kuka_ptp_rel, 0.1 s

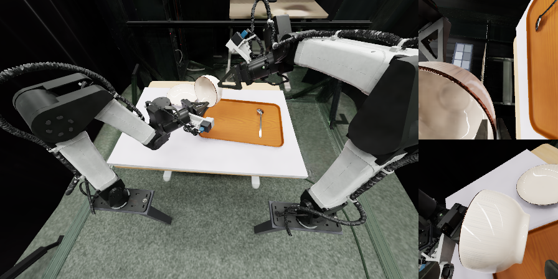R joints 20 102 89 -38 -52 -19, 362 -33 244, 8 88 -48, 88 -29 -38, 93. L joints -33 102 28 71 14 83, 344 37 148, 68 -73 -5, -13 -6 -99, 8. Camera -97 -29 559, 56 8 -82, 9 -100 -3

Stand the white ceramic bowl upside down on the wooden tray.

R: PTP_REL {A1 0.65, A2 0.22, A3 -0.64, A4 1.29, A5 0.42, A6 0.70}
R: GRIP(93.8)
L: GRIP(0.0)
